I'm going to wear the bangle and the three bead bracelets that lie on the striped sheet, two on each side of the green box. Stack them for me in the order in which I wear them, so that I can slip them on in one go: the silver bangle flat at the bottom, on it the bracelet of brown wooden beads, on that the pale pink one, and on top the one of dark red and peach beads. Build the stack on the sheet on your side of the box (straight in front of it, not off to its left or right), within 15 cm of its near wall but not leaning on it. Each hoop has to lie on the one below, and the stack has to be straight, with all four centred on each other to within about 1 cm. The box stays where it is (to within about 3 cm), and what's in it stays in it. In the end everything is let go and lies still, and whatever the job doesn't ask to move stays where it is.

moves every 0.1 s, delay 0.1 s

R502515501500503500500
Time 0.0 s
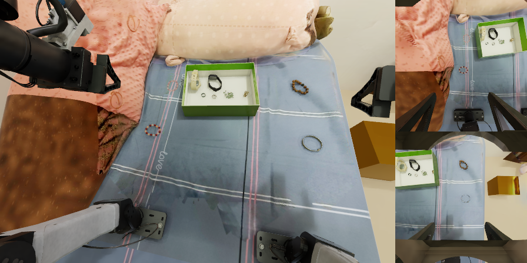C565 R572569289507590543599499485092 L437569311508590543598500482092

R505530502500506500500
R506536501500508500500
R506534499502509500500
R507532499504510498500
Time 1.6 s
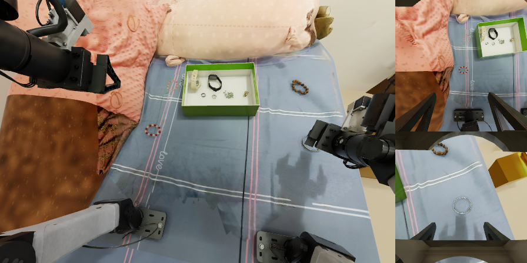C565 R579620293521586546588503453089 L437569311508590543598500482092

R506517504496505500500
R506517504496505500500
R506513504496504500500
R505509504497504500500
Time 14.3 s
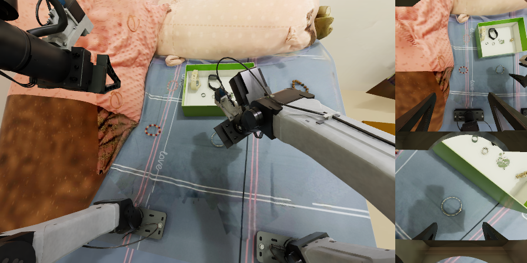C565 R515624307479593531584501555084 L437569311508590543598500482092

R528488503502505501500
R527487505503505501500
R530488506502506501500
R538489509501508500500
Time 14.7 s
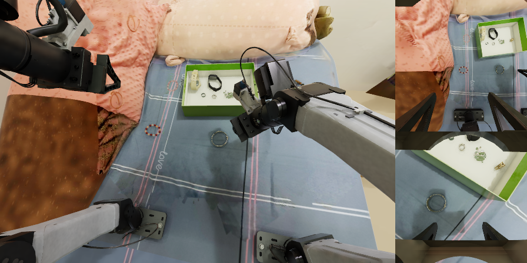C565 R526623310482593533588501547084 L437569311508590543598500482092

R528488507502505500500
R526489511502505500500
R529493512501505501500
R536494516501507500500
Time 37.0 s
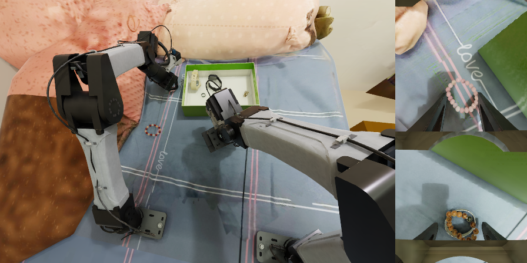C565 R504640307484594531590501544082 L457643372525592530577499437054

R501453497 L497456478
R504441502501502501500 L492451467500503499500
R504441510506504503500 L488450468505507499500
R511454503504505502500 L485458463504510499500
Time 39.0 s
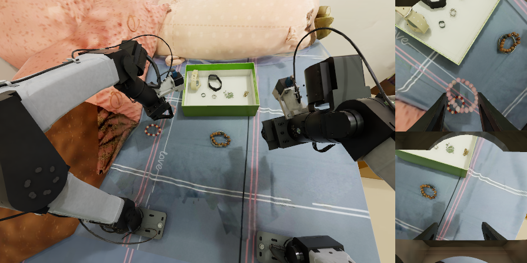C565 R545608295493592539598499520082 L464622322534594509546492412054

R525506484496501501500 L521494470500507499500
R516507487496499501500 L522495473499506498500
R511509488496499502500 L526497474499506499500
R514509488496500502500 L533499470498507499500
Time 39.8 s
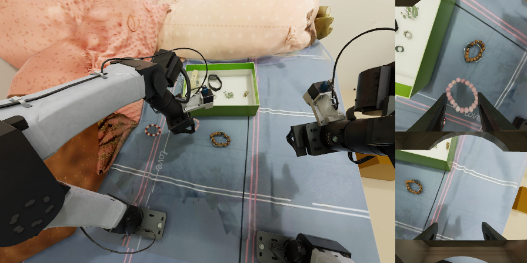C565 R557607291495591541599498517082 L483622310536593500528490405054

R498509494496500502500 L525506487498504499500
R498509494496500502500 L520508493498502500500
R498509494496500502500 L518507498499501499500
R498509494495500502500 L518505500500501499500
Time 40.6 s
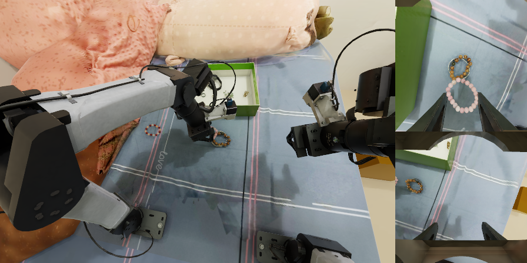C565 R557607291494591540599499517082 L496627305535594493518487402054

R498509495496500502500 L508501503
R498509495496500502500 L508502503500501498500
R498509495496500502500 L509502502
R498508495496500502500 L506500502
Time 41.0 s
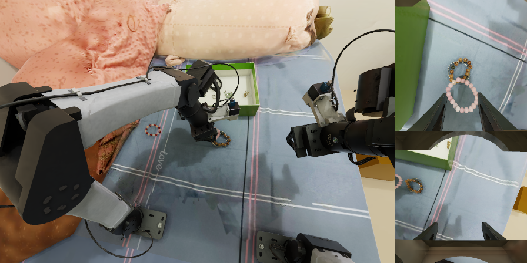C565 R556607290494591540599499517082 L498629305535594493517486402054

R499507496497500502500 L505498501
R500505498 L503496502
R500504499 L503496502
R500504499 L503496502
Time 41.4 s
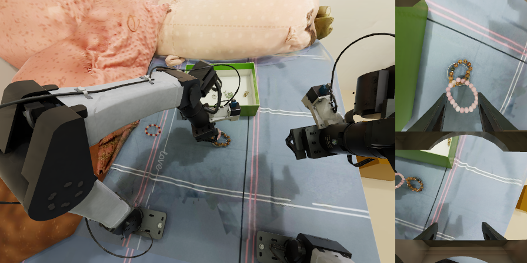C565 R556608290493592539598500517082 L498630305535593492516486402054

R500504499 L503496502
R500504499 L503496502
R500503500 L503496501
R500503500 L502497501
R500503500 L502497501
R500503499 L501497501
R500503500 L501497501
R500503500 L501497501
R500503500 L501497501
R500503499 L501497501
R500503499 L501497501
R500502499 L501497500
R500502500 L500498500
L500498500
L500498500
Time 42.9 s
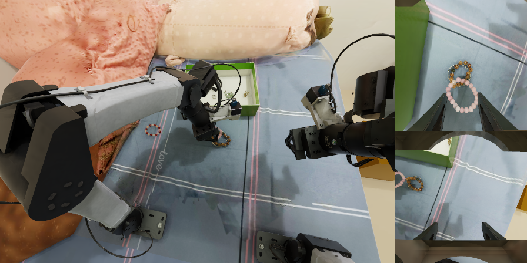C565 R556608289493592538598501517082 L499629305536593493516486402054

L500498500
L500498500
L500498500
L500498500
L500498500
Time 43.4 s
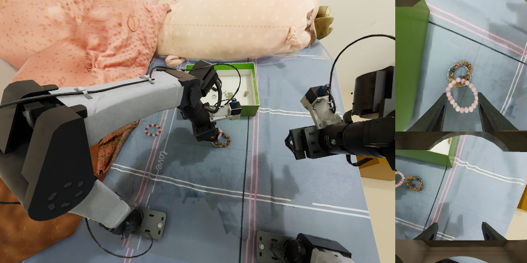C565 R556609290492592537598501517082 L499629305536593493516486402054

L500498500
L505505500501502500500
L509512501
L510517499499503501500
L504518497497502502500
L503517498498502502500
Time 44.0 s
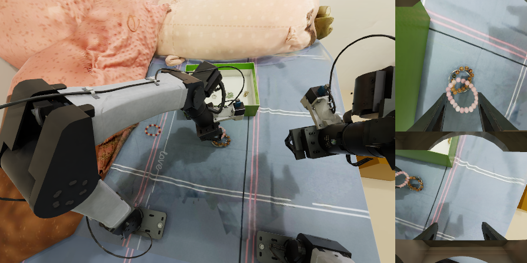C565 R556609289492592537598501517082 L502632306537593493514487402054

L504513499
L504515497498502502500
L503516496497502502500
L502515497498502502500
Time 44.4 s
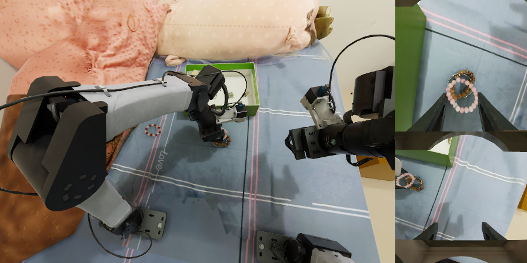C565 R556609289492592537598501517082 L504634306537593493512488402054

L503513498
L503512498
L501513497498501502500
L499511497498501502500
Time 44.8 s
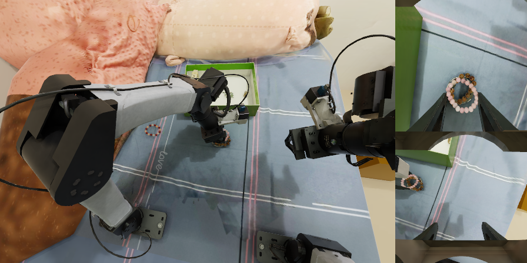C565 R556609289492592537598501517082 L506636306537593493511488401054

L498509498
L498508498
L498508498
L498508498
L498508497
L498508497
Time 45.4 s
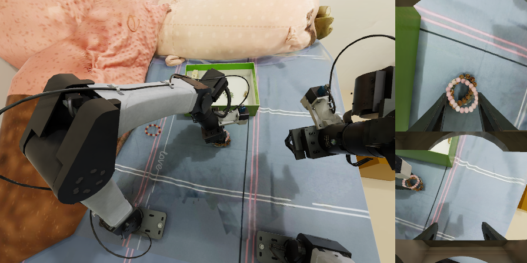C565 R556609289492592537598501517082 L506637306537593492511488401054

L498506498
L499505498
L499505498
L498505498
L498505498
L499505498
L498505498
L498505498
L498505498
L498505498
L498505498
L499504498
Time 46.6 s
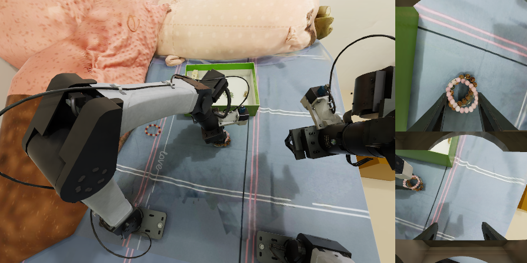C565 R556609289492592537598501517082 L506638306536593492511487401054

L499503498
L499502499
L499502499
L499502499
L499502499
L499501499
L499501499500500501526
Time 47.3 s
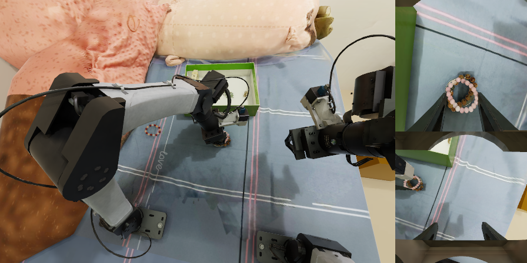C565 R556609289492592537598501517082 L506638306536593491511486402054

L499501499500501501526
L499501499500500501514
hold
L499501499
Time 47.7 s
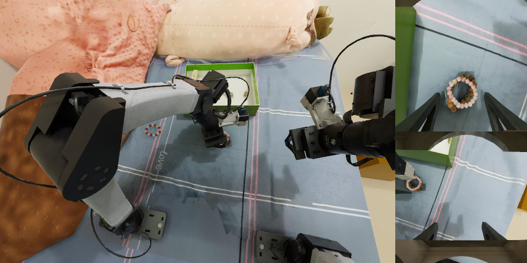C565 R556609289492592537598501517082 L506638306536593491511486402079

hold
L499477499
L498452500
L499442505504496498500
L500440511509491494500
L487453510510485495500
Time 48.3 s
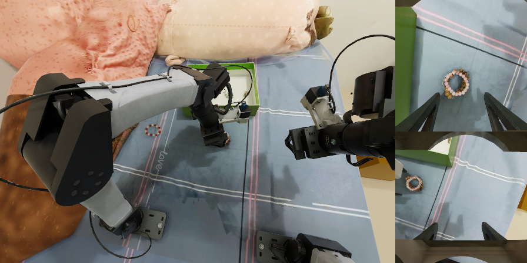C565 R556609289492592537598501517082 L505629304534593489512484402079

L473468507508480497500
L461482504506477498500
L455491505505476499500
L454495504505475499500
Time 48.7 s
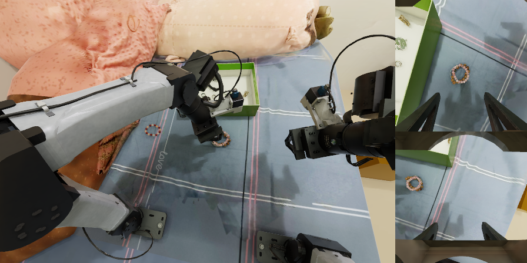C565 R556609289492592537598501517082 L499620305539592502527490404079

L455495504505476499500
L455496504505476499500
L455498504506475499500
L455500503505475500505
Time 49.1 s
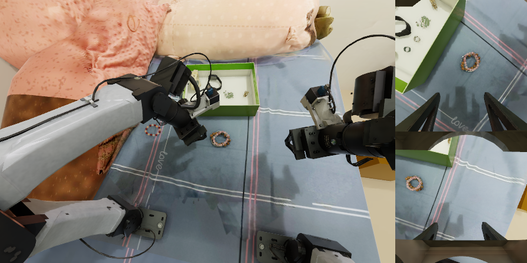C565 R556609289492592537598501517082 L486619306540590516548494413079

L455501503505475500505
L455502505506476500500
L455504504506476499500
L455505503505476500500
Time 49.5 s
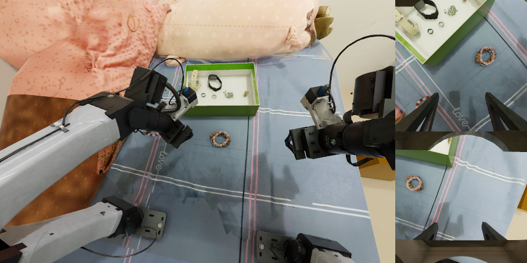C565 R556609289492592537598501517082 L472620308535588532570498428083

L455507502505476500500
L456508504505476500500
L456510504505476500500
L457512504503476500500
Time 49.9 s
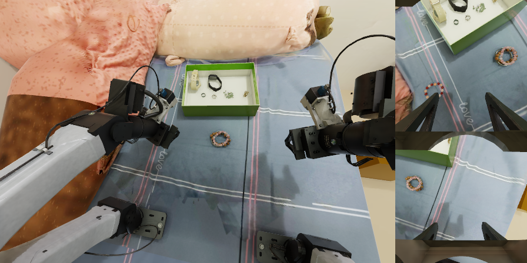C565 R556609289492592537598501517082 L459622310528585544584500446083

L460513503501477501500
L470510501500482501500
L475511502498484502500
L478512502496486502500
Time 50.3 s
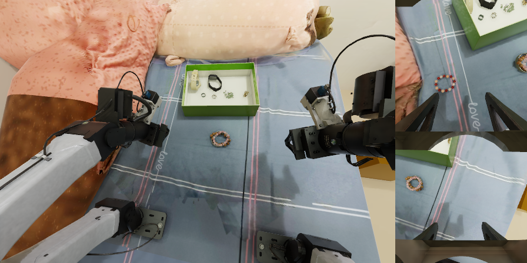C565 R556609289492592537598501517082 L452625311521585549592500461083

L478514502495486503500
L480512502495488503500
L482508503497489503500
L485503504499491502500
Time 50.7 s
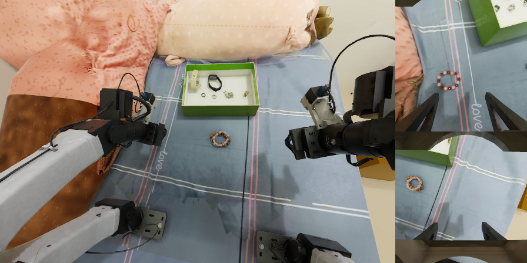C565 R556609289492592537598501517082 L448629311515588545595499469083

L487501505500492502500
L488502506499492502500
L488503507499492502500
L487502509499491502500
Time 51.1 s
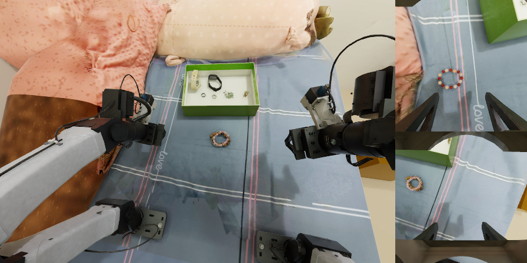C565 R556609289492592537598501517082 L446632311513590542597498474083

L489497510501492502500
L490494509502494502500
L491492508503495502500
L491492508503496502500
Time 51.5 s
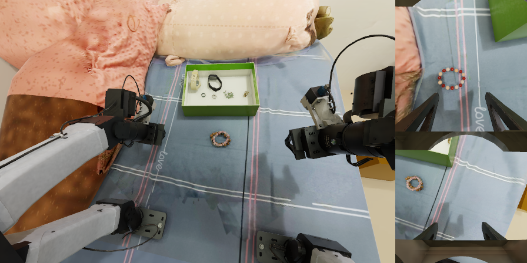C565 R556609289492592537598501517082 L446634311511591540597498478083

L492493508503496502500
L492493508503496502500
L492493507503496502500
L492492507503497502500
L492492507503497501500
L492492507504497501500
L493492507504497502500
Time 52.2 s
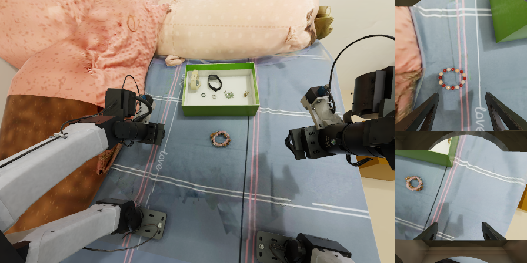C565 R556609289492592537598501517082 L445634311510591540598498479083

L493493507503497502500
L493493506503497502500
L493493506503497502500
L493493506503497501500
L493493506503497502500
L493493506503497502500
L493493506503497502500
L493493506503497501500
L493493506503497501500
L494493506503498501500
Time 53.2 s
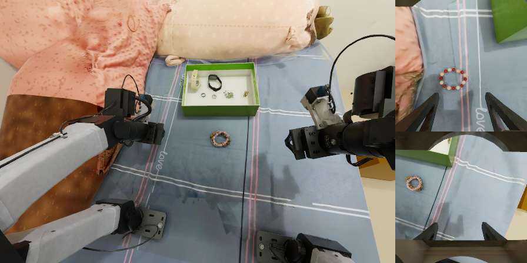C565 R556609289492592537598501517082 L445634312510591540598499479083

L495493506503498501500
L495493506503498501500
L495493506503498501500
L495493506503498501500
L493501510502497501507
L492509512501497501507
L492516510499497501500
L494515504497498500500
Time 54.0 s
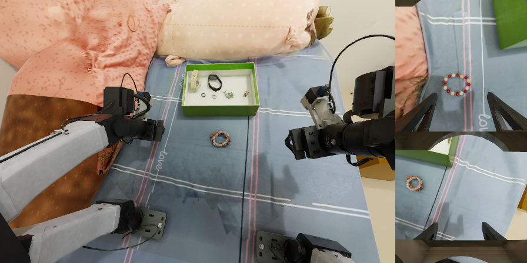C565 R556609289492592537598501517082 L443635315509590543598499481089

L495513502497498500500
L496512502
L497512502
L497512500498499500500
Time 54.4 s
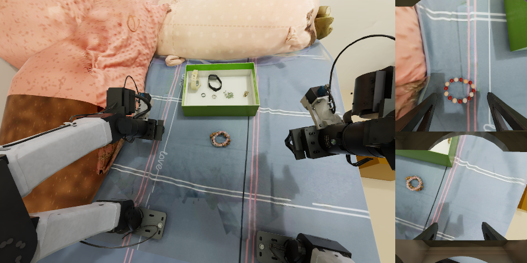C565 R556609289492592537598501517082 L442638317508590542599499483089

L497511499
L497512498497499500500
L497512498497499500500
L497511497497499500500
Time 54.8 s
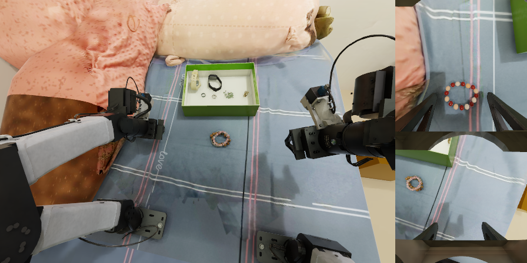C565 R556609289492592537598501517082 L441641319508591542599499484089

L497508497
L498506496
L498505496
L499505497
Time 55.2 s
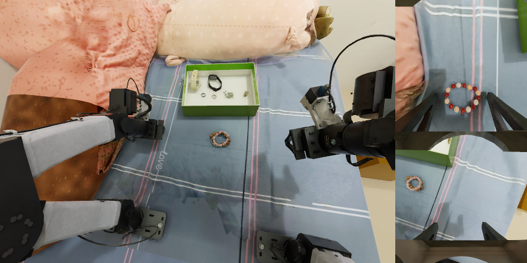C565 R556609289492592537598501517082 L441642319507591541599499484089

L499505496
L499505496
L499505496
L499505496
L499505496
L499504496
L499503497
L499503497
L499503497
L499503497
L499502497
L500502497
L500502497
L500502497
L500502497
L500502497
L500502497
L500502497
L500502497
L500502497
L500502497
L500502497499500500495
L500501498499500500495
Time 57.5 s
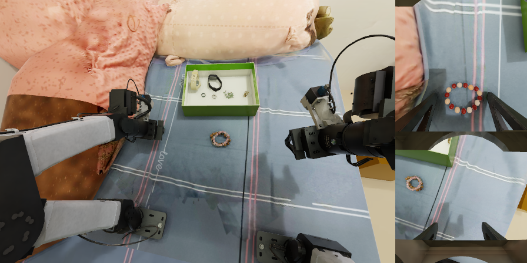C565 R556609289492592537598501517082 L441643318507591540599499485088

L500501499500500500492
L500501499500500500492
L500501499500500500492
L501501499500500500492
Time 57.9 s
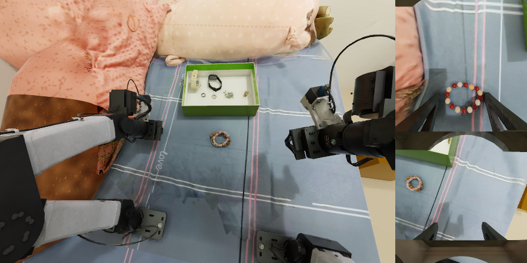C565 R556609289492592537598501517082 L440643318507591540599499485078

L501501499500500499492
L501501499500500499492
L501500499500500499492
L502500499500500499492
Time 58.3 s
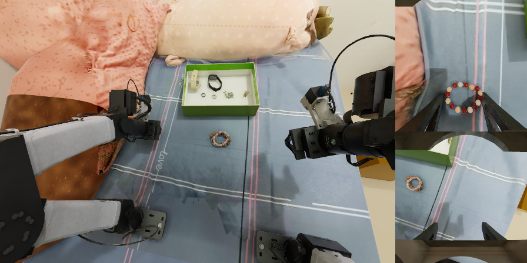C565 R556609289492592537598501517082 L440643318506591540599500485065

L502500499500500499492
L502500499500500499492
L502500499500501499495
L502500499500501499495
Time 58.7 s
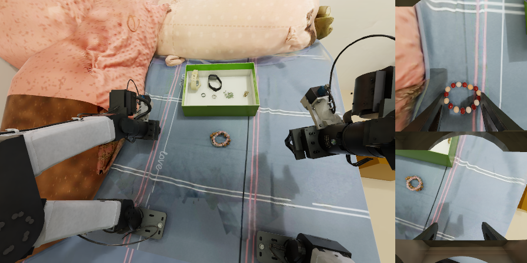C565 R556609289492592537598501517082 L440643318506591540599500485062

L503476499499502499506
L503451499
L521439502503507499500
L540436512510511498500
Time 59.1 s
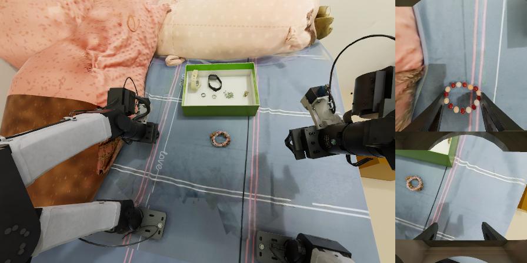C565 R556609289492592537598501517082 L440638312506595531599499485062

L550453506508512498500
L548468500504509498500
L544474499503507498500
L529477503504503498500
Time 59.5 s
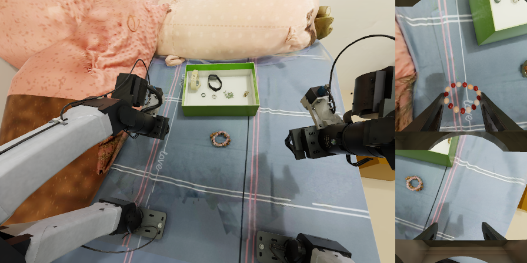C565 R556609289492592537598501517082 L455627311512594532596497470062

L530478504505503498500
L535479501504504499500
L544478498504506498500
L531481502504503498500
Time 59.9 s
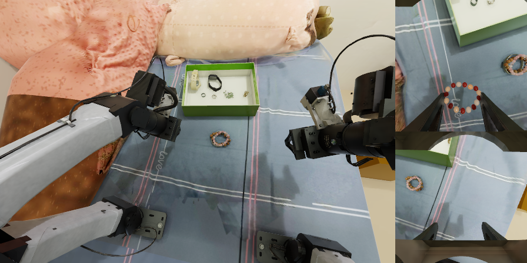C565 R556609289492592537598501517082 L465624309515594531593497464062

L531485502503503499500
L535488500502504499500
L545487498502506499500
L532488500502503499500
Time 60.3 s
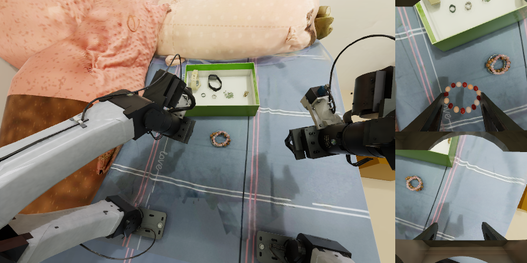C565 R556609289492592537598501517082 L476622306518594530590496457062

L532490502502503499500
L536493501502504499500
L542495500501506498500
L534494502502504498500
